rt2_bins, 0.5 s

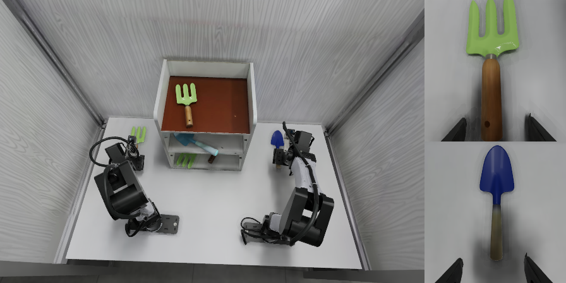R 310 -285 85, 48 0 -87, -1 -100 -1, 64. L 272 378 18, 62 14 -77, 5 -99 -13, 63. Camera -155 0 976, 50 3 -87, 9 -100 2

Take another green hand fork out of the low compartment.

0 128 128 128 128 128 128 77 128 128 138 128 128 128 78
